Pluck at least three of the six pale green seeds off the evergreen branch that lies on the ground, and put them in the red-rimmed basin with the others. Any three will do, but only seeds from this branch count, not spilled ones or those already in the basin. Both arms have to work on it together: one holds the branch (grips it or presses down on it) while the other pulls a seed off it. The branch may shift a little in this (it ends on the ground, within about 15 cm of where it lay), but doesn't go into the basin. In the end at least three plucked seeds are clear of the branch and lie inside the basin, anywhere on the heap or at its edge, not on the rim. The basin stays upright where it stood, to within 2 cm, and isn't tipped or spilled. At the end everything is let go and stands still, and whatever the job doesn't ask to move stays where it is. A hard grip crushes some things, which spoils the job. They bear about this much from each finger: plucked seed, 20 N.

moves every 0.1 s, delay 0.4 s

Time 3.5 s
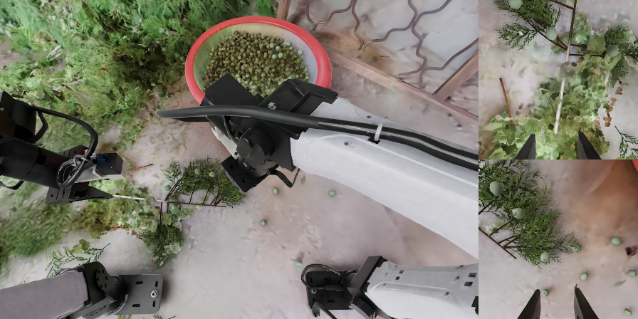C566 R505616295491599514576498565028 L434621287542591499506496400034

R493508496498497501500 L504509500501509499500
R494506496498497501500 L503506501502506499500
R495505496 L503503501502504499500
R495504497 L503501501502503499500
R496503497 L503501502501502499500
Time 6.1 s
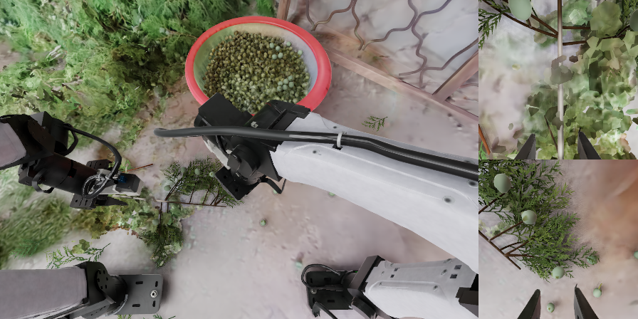C566 R501624293489599511572500569027 L436637287541591495491499400034

L501501499
hold
hold
hold
L501500499500499499465
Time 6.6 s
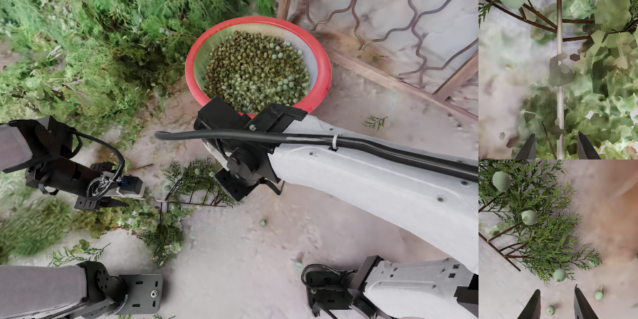C566 R501625293489599511572500570027 L436640287542591494491498400034

L500500499500499499465
L500500499500499500488
hold
hold
hold
hold
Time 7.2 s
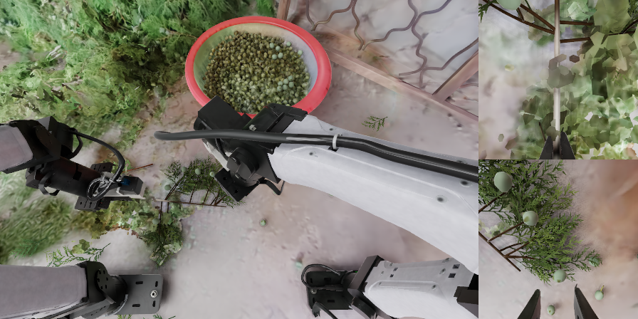C566 R501625293489599511572500570027 L436640286542591494491498400004

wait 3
R500511503
R499522505
R500527504
R502526502
R502514502500499499495
R502506502500499499495
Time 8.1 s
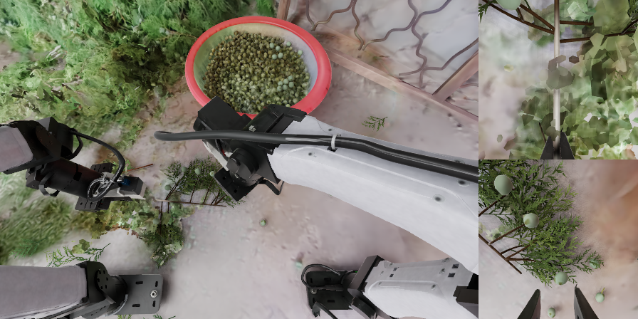C566 R500628294488599512572500569027 L436640286542591495492498400003

R502501502500499500494
R501501502500499500494
R501501502500499500494
R500501501500499501494
R500501501500499501495
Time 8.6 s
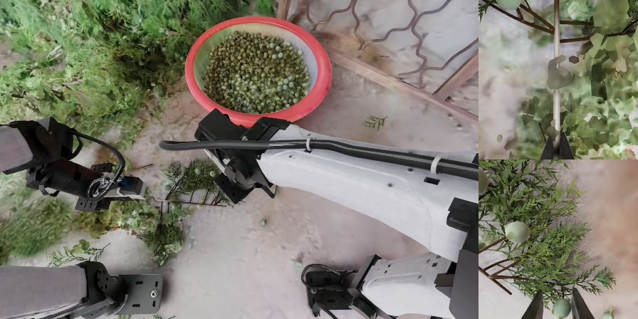C566 R500634294490599511572499569021 L436640286542591495492498400003

hold
hold
hold
R499497499
R499494499
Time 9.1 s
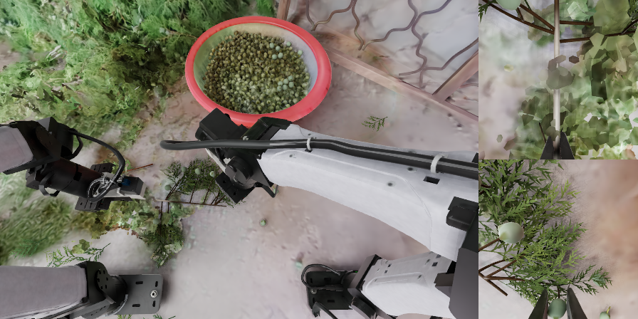C566 R501634294491599512572498569015 L436640286542591495492498400003

R498483499
R498472499
R497457501
R496445504502500503500
R493453508505501504500
R492466509506501505500
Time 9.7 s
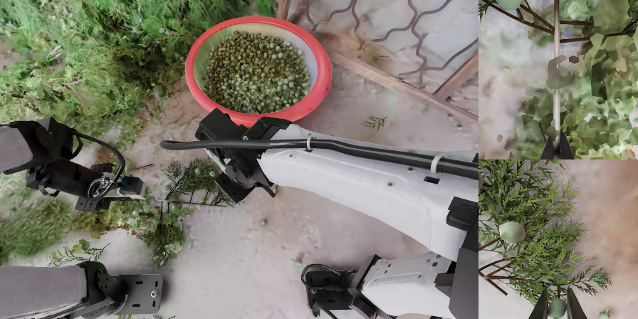C566 R501633293491599510571499570015 L437640286542590495491498400003

R496480506504501503500
R498484505503501502500
R498484505503501502500
R498484505503501502500
R498486504504501502500
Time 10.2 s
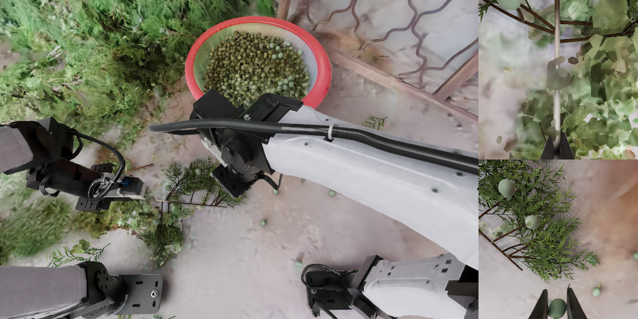C566 R500623293491599509571500570015 L437640286542590495492498400003

R499489503503500502500
R500494502
R501498501
hold
hold
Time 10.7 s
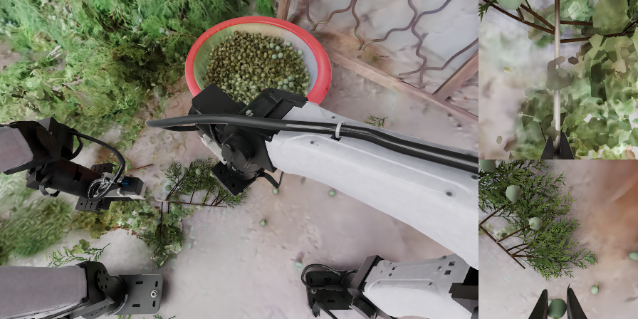C566 R500620294489599511571500570015 L437640286542590495492498400003

R501491505500502499500
R502481509500505499500
R504469523501508500500
R508464534501512500500
R510473541501512500500
R510487543500511499500
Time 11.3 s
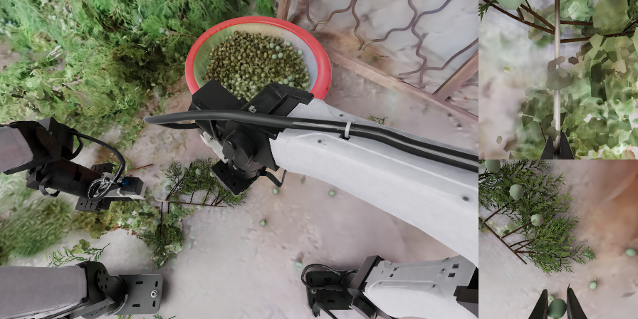C566 R500616294490599510572500570015 L437640286542590495492498400003

R511498539498510497500
R511504539497509497500
R511507541498508497500
R511510541498508497500
R512512541498508497500
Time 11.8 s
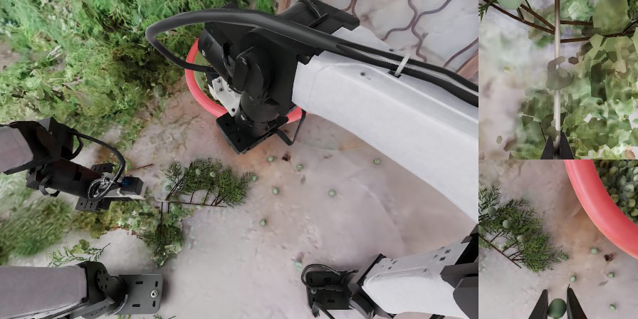C566 R504601309489598515582501558015 L437640286542590495492498400003

R512512542498507497500
R513512542498507497500
R513519541497507497500
R512526540497507498500
R512530536497506497500
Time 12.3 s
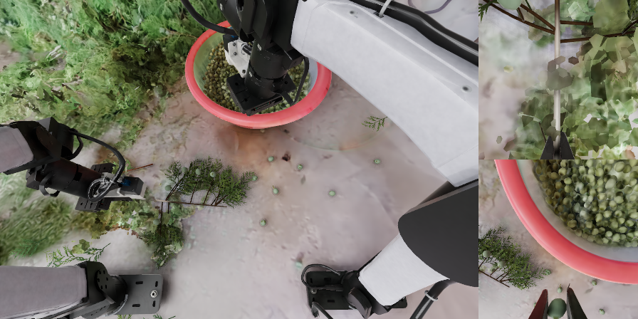C566 R508600324491598516588501547015 L437640286542590495492498400003

R509536524497503497500
R505538514497501498500
R503538507498500498500
R504541501495500497500
R505538499495500496500
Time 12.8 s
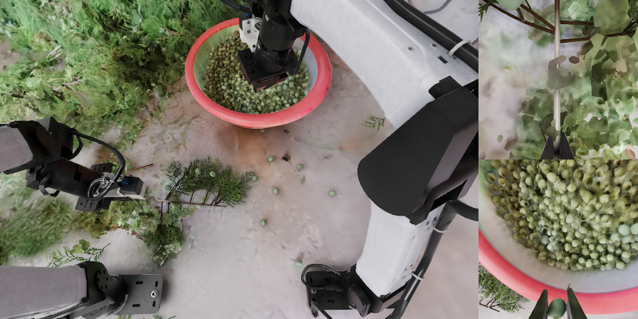C566 R512604340493598516593501538015 L436640286542591495492498400003

R505531500495500497500
R505531499495500497500
R505531499495499497500
R505533497495499497500
R505532497495499497500
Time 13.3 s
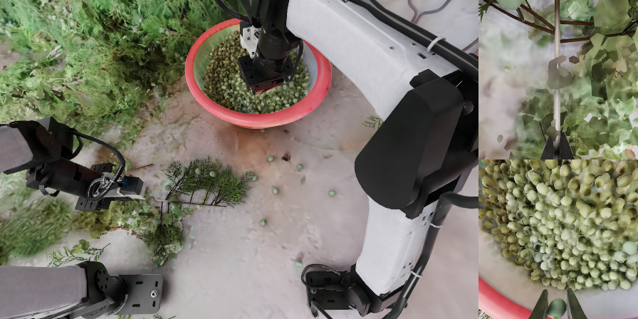C566 R512611343492598518593501537015 L436640286542591495492498400003

R505532497495500497500
R504529498496500497500
R505526497495500497500
R505523497495500497500
R505522497496500497500
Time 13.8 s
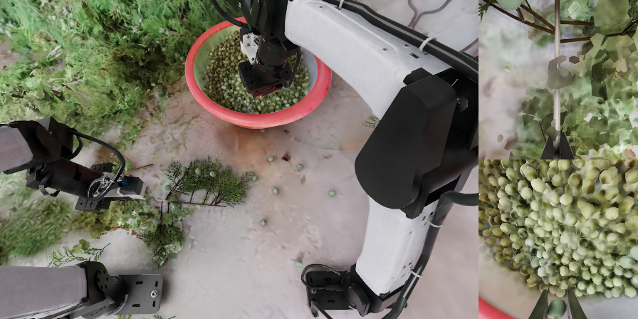C566 R512614344492598518593501537015 L436640286542591495492498400003

R505522497496500497500
R505522497495500497500
R504518498496500497500
R503513499498500498500
R502506499
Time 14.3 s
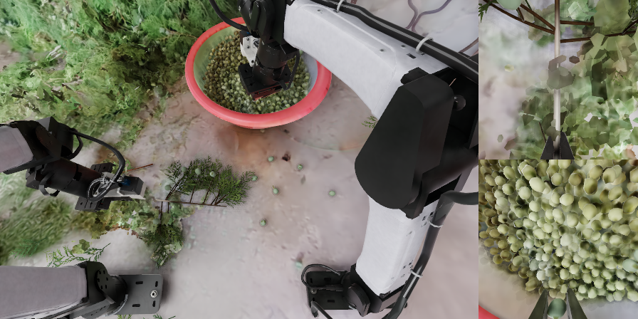C566 R512616344492598518593501537015 L436640286542591495492498400003

hold
hold
hold
R500499501500500500513
R500499501500500500513
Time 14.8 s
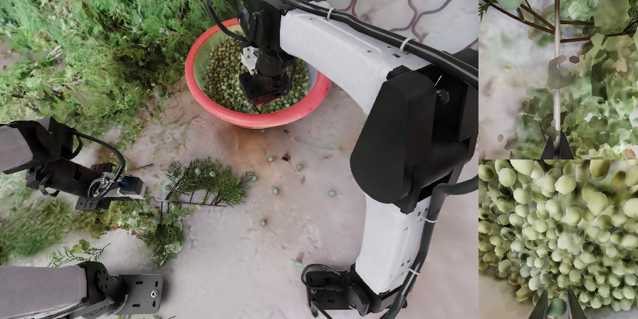C566 R513621343495599514593500537015 L436640286542591495492498400003

R500499501500500500507
hold
hold
hold
R499487501500498500500
